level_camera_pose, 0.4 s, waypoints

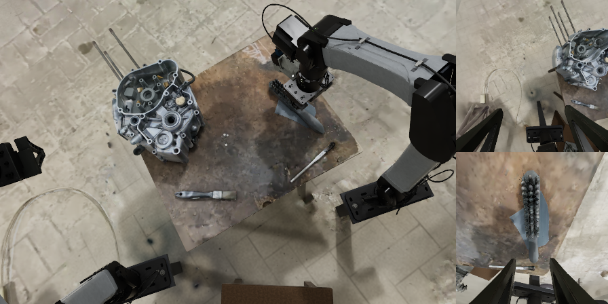R 118 757 343, -1 100 -2, 77 2 64, 52. L -454 544 143, -13 90 41, 96 0 30, 92. Camera 843, -9 96 27, 100 10 0
R529689336499600498577502564052 L387636286487590541596500530092

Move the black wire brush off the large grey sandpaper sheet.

R529706336501600498576500565050
